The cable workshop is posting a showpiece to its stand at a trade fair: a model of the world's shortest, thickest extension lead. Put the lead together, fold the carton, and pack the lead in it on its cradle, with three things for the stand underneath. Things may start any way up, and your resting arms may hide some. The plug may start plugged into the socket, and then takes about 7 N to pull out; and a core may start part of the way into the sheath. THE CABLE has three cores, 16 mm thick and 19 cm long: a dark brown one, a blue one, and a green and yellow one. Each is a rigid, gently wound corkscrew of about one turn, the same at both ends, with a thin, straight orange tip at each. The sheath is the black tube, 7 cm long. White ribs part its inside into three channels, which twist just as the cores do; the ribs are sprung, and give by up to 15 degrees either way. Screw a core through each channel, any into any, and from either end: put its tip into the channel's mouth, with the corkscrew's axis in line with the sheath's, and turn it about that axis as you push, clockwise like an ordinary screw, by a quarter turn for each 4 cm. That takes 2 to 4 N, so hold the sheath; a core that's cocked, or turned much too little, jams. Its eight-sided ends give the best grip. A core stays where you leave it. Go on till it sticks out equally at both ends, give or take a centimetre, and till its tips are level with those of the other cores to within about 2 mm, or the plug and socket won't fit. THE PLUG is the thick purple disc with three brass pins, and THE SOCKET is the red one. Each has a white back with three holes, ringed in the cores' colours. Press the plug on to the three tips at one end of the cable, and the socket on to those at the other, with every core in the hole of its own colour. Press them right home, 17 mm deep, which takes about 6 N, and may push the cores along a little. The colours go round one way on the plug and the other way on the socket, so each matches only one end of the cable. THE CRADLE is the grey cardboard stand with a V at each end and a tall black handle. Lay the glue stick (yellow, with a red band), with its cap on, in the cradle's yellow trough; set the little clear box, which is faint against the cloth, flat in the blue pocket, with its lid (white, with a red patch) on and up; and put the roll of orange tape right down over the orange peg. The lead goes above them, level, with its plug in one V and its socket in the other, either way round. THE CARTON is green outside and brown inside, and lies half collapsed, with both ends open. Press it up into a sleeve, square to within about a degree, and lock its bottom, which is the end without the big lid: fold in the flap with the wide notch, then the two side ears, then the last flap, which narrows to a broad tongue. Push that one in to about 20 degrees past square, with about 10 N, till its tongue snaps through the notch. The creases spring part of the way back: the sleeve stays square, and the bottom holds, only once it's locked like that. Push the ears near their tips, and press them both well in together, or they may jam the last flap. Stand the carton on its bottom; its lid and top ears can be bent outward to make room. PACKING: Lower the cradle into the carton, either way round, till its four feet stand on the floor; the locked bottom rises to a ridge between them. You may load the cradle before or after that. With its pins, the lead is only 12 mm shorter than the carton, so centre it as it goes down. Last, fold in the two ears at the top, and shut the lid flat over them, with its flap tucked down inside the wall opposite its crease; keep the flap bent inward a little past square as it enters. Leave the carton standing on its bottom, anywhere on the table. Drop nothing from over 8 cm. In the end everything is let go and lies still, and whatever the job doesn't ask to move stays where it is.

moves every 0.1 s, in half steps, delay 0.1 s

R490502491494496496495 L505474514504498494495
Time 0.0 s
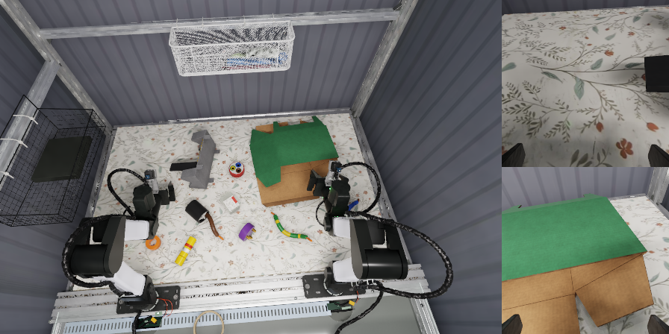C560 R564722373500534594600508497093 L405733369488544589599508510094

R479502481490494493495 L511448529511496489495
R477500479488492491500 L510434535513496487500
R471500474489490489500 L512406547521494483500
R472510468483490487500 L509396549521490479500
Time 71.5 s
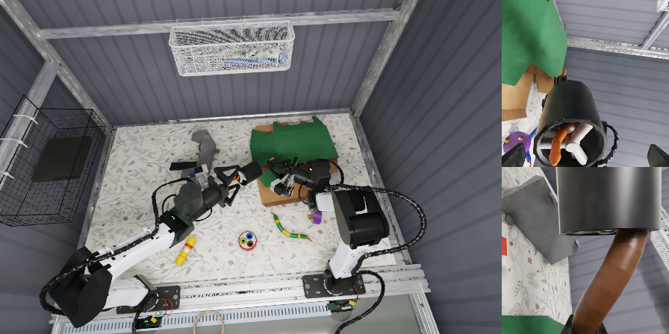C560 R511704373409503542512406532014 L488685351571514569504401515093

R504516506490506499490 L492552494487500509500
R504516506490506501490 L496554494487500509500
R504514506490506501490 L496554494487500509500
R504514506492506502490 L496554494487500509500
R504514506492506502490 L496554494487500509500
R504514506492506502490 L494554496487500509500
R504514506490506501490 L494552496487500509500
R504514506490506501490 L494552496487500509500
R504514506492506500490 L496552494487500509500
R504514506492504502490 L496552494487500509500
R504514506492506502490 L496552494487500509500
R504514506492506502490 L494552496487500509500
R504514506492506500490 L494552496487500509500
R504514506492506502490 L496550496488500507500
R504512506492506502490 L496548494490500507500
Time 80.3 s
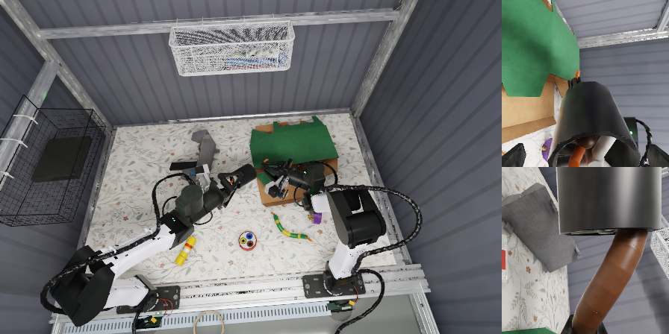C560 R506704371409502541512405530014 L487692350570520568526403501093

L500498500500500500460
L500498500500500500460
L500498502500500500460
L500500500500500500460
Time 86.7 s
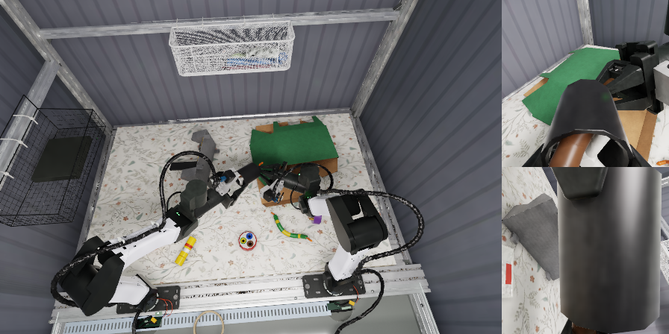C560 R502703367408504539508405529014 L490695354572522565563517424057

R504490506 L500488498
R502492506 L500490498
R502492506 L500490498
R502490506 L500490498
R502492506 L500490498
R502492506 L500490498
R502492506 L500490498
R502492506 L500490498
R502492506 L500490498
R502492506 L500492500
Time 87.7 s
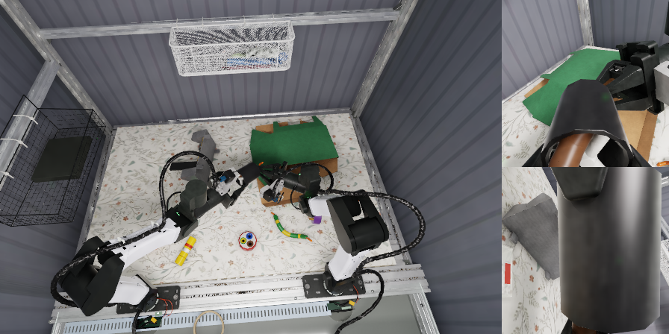C560 R502703367408504540508405529014 L490694354573522565563517424057

R502494506 L500494500
R502496506 L500494500
R502496506 L502494500
R502496506 L502494500
R502496506 L500494500
R502496506 L500494500
R502496506 L502494500
R502496504 L502494498
R500496504 L502494500
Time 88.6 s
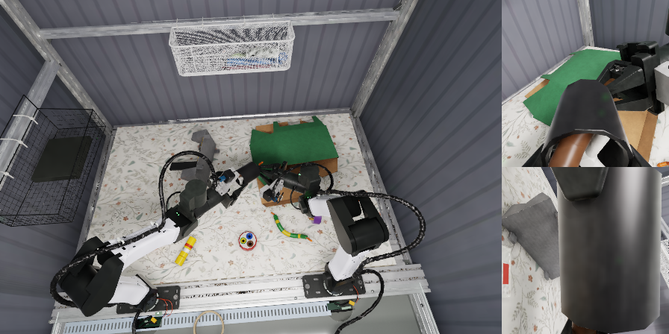C560 R502702367408504540508405528014 L489694354572522565563517424057

R500496504 L500494500
R502496504 L500494500
R502496504 L500494500
R500496504 L500494500
R502496504 L500494500
R500496502 L502494500
R520492491504500500523 L502494500
R539490480504498500523 L500494500
R562496465500498500519 L500496500
R573516448494494498500 L500490502
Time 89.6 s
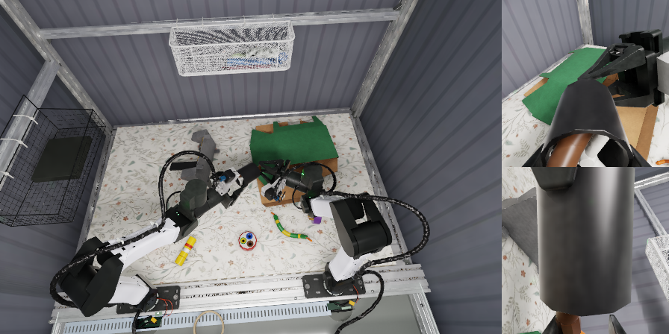C560 R507699368411502545510404525036 L490694354573522565562517424057

R553520453492490498500 L500496504
R523530449480498495500 L492490506494492492490
R499540448468508492500 L484484505489486485490
R497556448456518490500 L478478505479482475490
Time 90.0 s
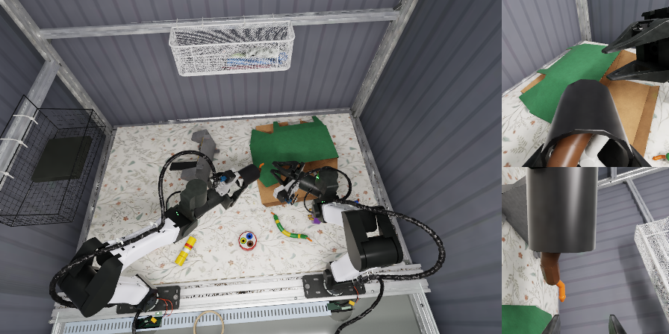C560 R515697364414502550512404525036 L489696353572526564563513423057

R496570458447524487500 L474472503474478467490
R502592468437528485500 L472470503470476462490
R507608472431530484500 L472474503468474460490
R509604476433530484500 L470478500466474460490
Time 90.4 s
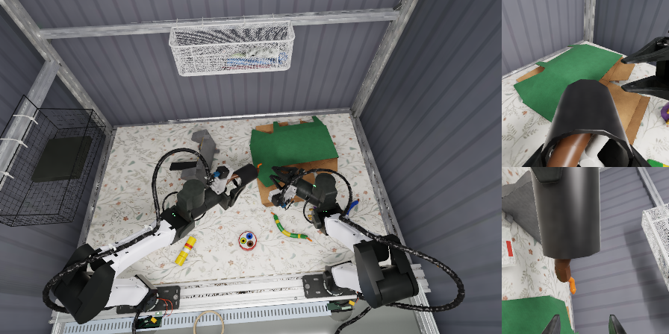C560 R515697359422513561514408537036 L487692352571525566569492428057

R509592478435528487500 L472480501464474458490
R509588476435528487500 L472480497464476458490
R509580474437526489500 L474482495464476458490
R507572474438526491500 L474480491464476458490
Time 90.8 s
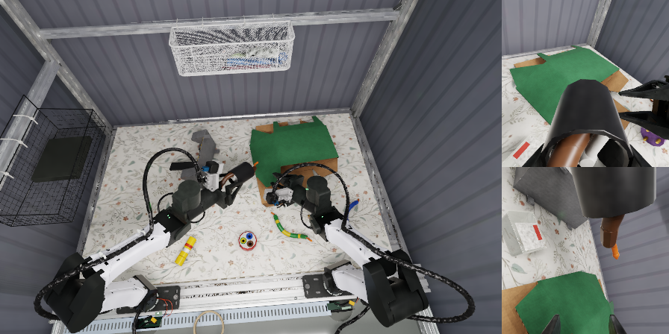C560 R516705357435532568518419556036 L485688350569524568572467439057

R509570472438526491500 L477480489464476458490
R508568470438526491500 L479480487464478456490
R508566470438528491500 L479480487464478456490
R506564468436528493500 L481480485464478456490
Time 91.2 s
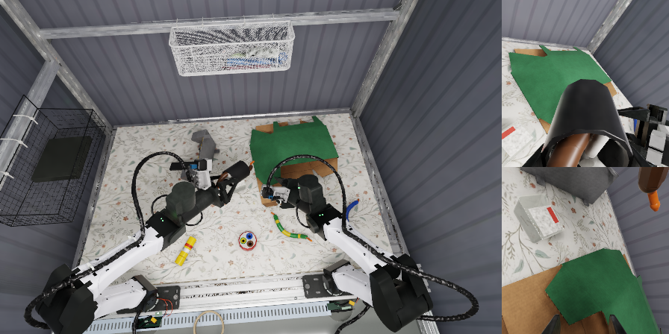C560 R518709355447550568527433569036 L482684348567523571568443454057

R506564466436528493500 L481480485464478456490
R506568466434530491500 L483474485466480456490
R506570462434530491500 L483470485466480456490
R506564460436530491500 L483464485466480454490
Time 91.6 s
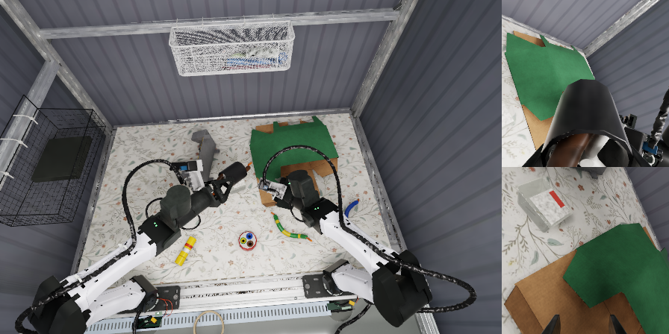C560 R518712354459565564539449577036 L480680344566522572558424471057

R506558460438532491500 L483454485468480452490
R504554460438532491500 L483452487470480452490
R504554458438532491500 L485450487470480452490
R504554456438532491500 L485450487471480450490
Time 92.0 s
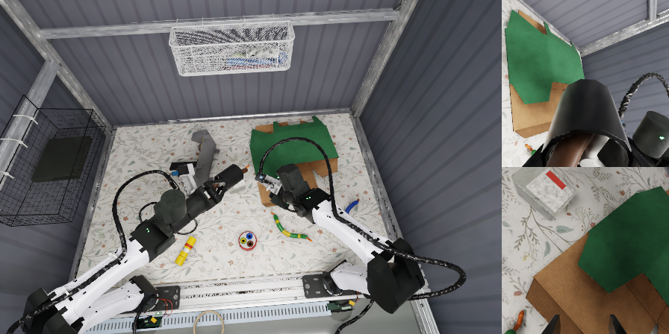C560 R518713353471578555552465578036 L477677340565523573543410490057

R507556452438534491500 L485452485471480450490
R505556450438534491500 L483454485469480450490
R505556450438534491500 L485454487468482452490
R501556446436532491500 L485454487468482452490
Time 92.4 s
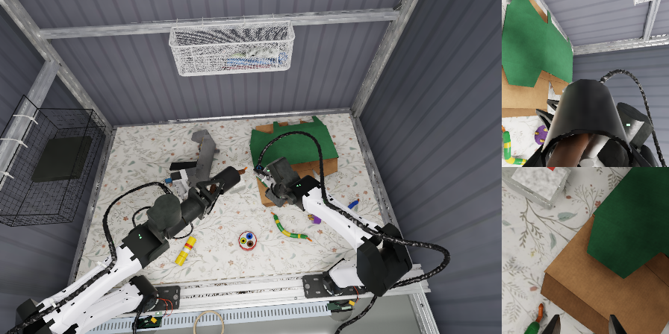C560 R517716352481589543566479572036 L475673336564522573523403509057

R499554440434532493500 L485458487468482452490
R501554436434532493500 L487462487470484454490
R505554434432532492500 L487466489472484458490
R508554432432534492500 L490468495480486465490
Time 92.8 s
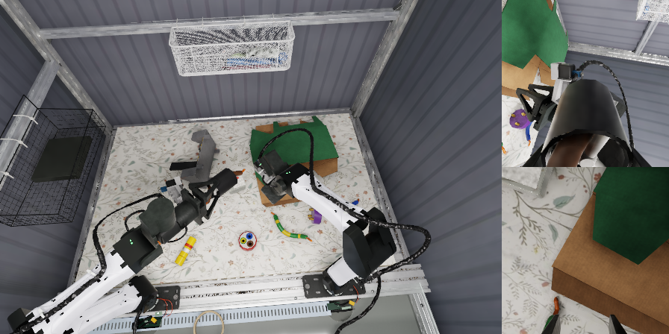C560 R516718350490596528579490561036 L474669332564522573503404526057

R510554432430534492500 L492470500485488473490
R512552427428534492500 L496474504493490482490
R514548425428534494500 L498474508499492486490
R518544423426534494500 L498474508503492490490
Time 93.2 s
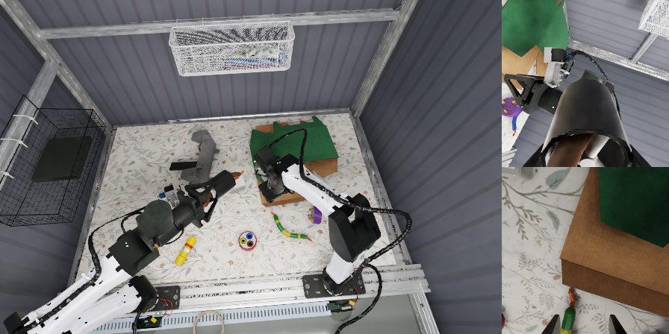C560 R516723348496600509588500547036 L473669331564523573494406534057

R518538419424534494500 L497472510506492492490
R514534419426530496500 L497472510506494492490
R514528417430528498500 L499470510508494492490
R512520421442520499500 L499470510508494492490
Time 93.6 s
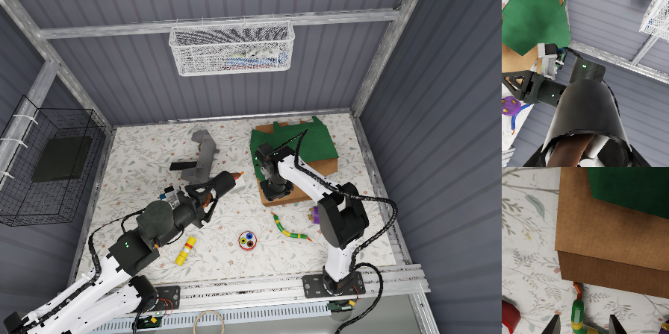C560 R517726345497599489595506532036 L473669331564524574494407535057

R508514428448514499500 L499472510508494492490
R505512434452512501500 L499470510508494492490
R503512440456508502500 L499470510508494492490
R505514442460506502500 L499472510508494492490
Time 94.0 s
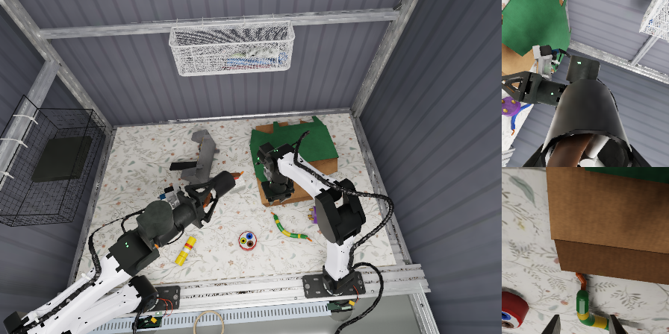C560 R518726343496598481596509525036 L473669331563524574494407535057

R505512442464502500500 L499478510506496494490
R505512444466500500500 L501482510506496494490
R507512444468498498500 L503488512506498496490
R507514444468498498500 L505490510504498496490
R507514444468498498500 L505490510506498496490
R507514444468498498500 L505490510506498496490
R509514444468498498500 L503490512506496496490
R507514444468498498500 L503490512506496496490
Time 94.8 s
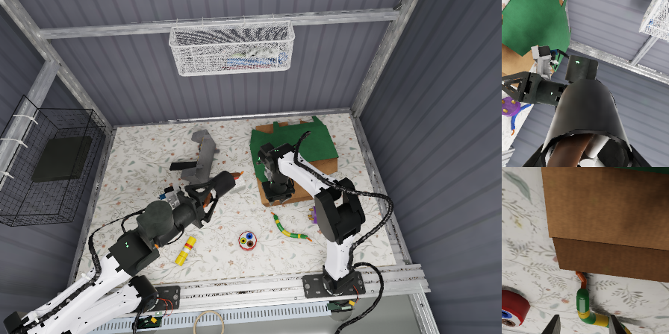C560 R518726342496598480597509524036 L473669331563524574494407535057

R507514446470500498500 L503490512506498496490
R507514448470500498500 L503490512506498496490
R507514448470500498500 L505490510506498496490
R507514448470498498500 L505490510506498496490
R507514450470500498500 L505490510506498496490
R507514450472500499500 L503490512506496496490
R507514450472500499500 L505490510506498496490
R507512450472500499500 L503490512506498496490
R507512450472498499500 L503490512506498496490
R507512450472498499500 L505490510506498496490
R507512450472500499500 L505490510506498496490
R507514450472500499500 L505490510506496496490
R507512452472500499500 L503490512506496496490
R500500500500500500500 L500500500500500500490
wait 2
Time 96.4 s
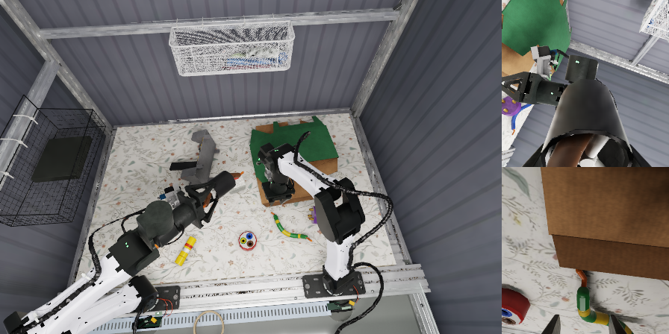C560 R518727343496598482597509524036 L473670331563525573495407536057

R501498486494500500500 L502494504
R501498480490500501500 L502490504
R503498480490500501500 L504488508506498496490
R503498480490500501500 L505482514508496494490
R501498480490498501500 L505480518508496492490
R501498480490498501500 L505480518508496492490
R501498480490498501500 L507482516508496492490
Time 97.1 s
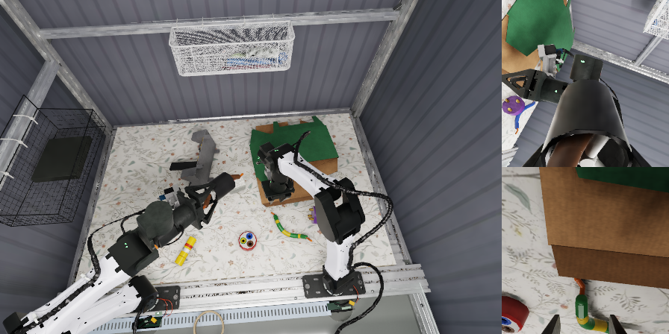C560 R518727344496598483597508524036 L473670330564525573495407536057

R501498480490498501500 L507484514508496494490
R501498480490498501500 L505484512508496494490
R501498480490500501500 L505486512506496494490
R501498482490500501500 L503486514506496494490
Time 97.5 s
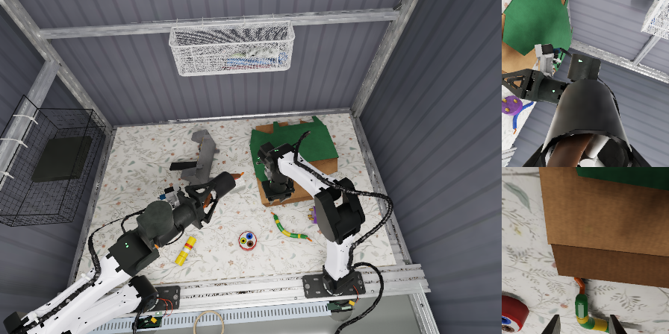C560 R518727344496598482597508524036 L473670331564524573494407536057

R501498486492500502500 L503486514506496494490
R501498488494500500500 L503486514506496494490
R501500490 L505486512506496494490
R500500492 L505486512506496494490
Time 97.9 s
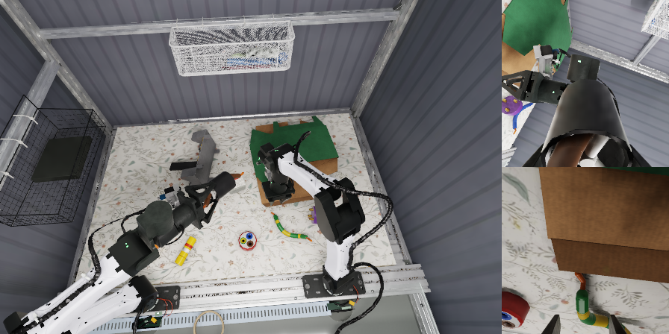C560 R518727343496598481597509524036 L473669331564524573494407536057

R500500492 L503488512506496496490
R500500492 L501490512506496496490
R500500492 L501490510504496496490
R500500492 L501490510504496496490
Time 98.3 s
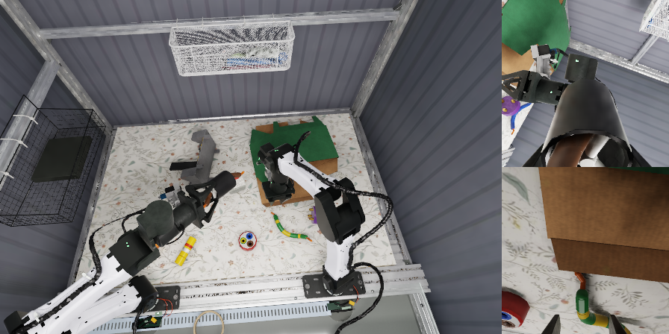C560 R518727343496598481597509524036 L473669331564523573493407535057

R500500492 L501492510504496496490
R500500494 L501492510504496496490
R500500494 L501492510504496496490
L501492510504496496490
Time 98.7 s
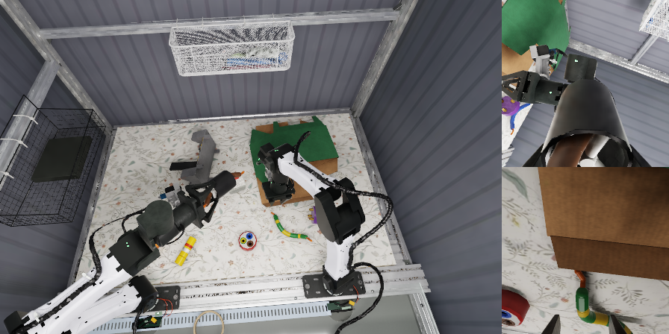C560 R518726342496598479597509524036 L473669331564523573493407535057

L501492510504496496490
L501494510
L500496506
hold
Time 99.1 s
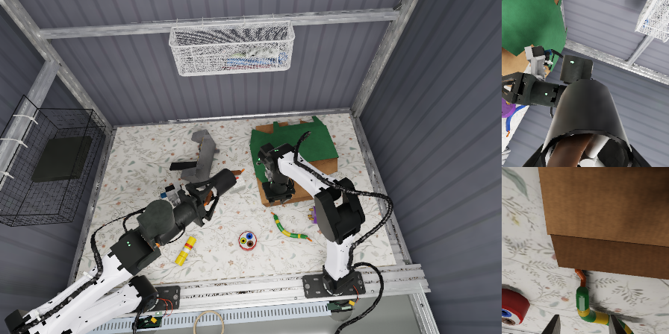C560 R518726342496598479597509524036 L474668332563521575492406533057

hold
hold
R501504486492498500500
R504512464478498501500
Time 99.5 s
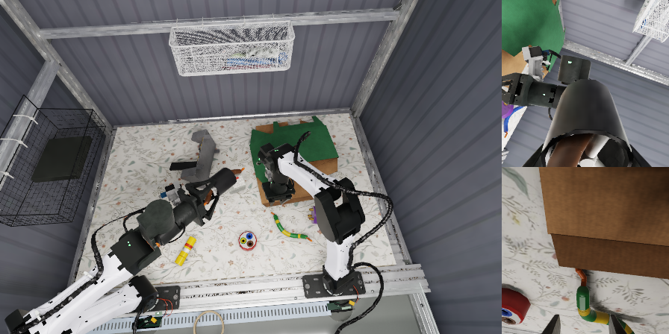C560 R518726342496598479597509523036 L474668332563520575491406533057

R507514452472498499500
R506516460476498499500
R508518470482498497500
R507518480486498497500
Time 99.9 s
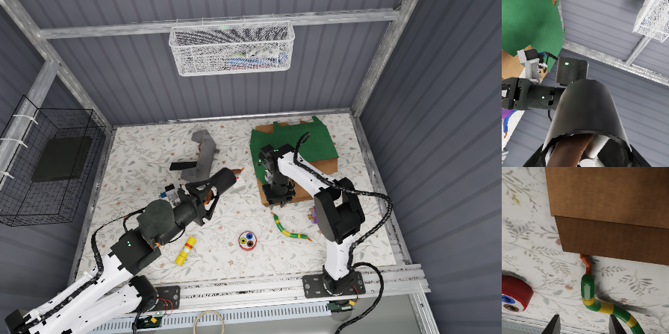C560 R518726338495596471596512523036 L474667332563520575491406533057

R507518484490500495500
R507518486490500495500
R507518488490500495500
R507518488492500496500
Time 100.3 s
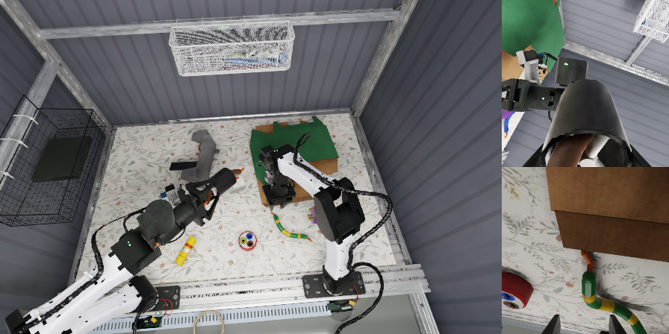C560 R518726337494595471596513523036 L474668332563521575491406533057

R507518488492500496500
R507518488492500496500
R507518490492500496500
R507516490492500496500
R504514492492500498500
R504512492494500498500
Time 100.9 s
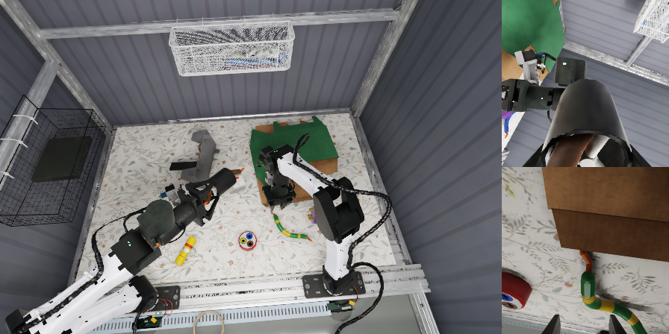C560 R518726337495595469596512523036 L474668332563521575491406533057

R504512492494500498500
R504512492494500498500
R504512492494500498500
R504512494
R504510494
R504510494
R504510494
R504510494
R504512494
R504510494
R504506494
R504504496
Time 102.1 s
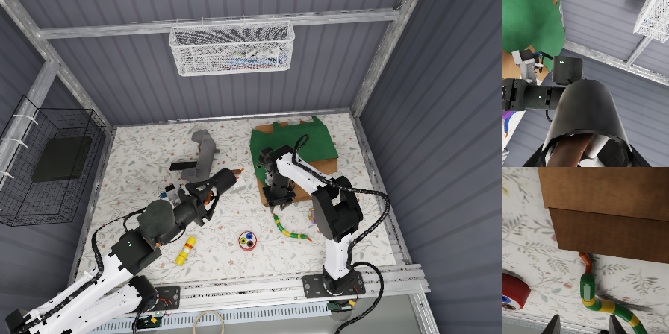C560 R519727336496595468597512523036 L474668332563521575491406533057

R504504498
R504504498
R504502498
R504502498
R504502498
R504504498
R502502498
R502502498
R502502498
R502514496502500496500
R502524494508498494500
R500536492510498495500
R498538498512500497500
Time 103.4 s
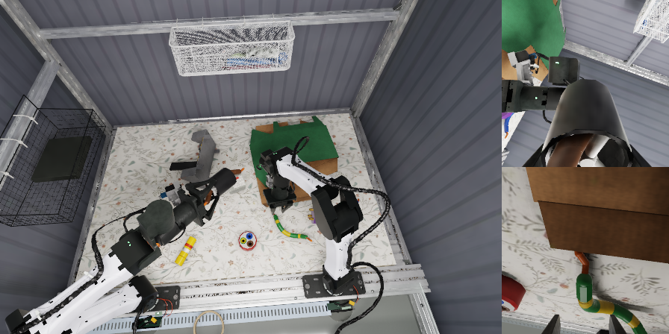C560 R520731333498594465597511523036 L474668332563521575491406533057

R492524508516500499500
R491520512516500501500
R491518514514500501500
R491516512512500501500
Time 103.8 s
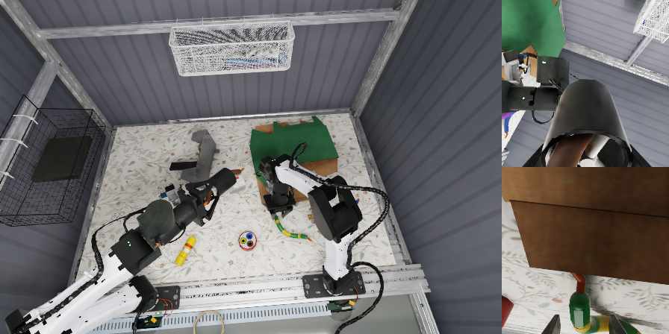C560 R520736332498594466597510523036 L474668332563521575491406533057

R491514510512500499500
R493512510510500499500
R494512508510500499500
R496514508508500498500
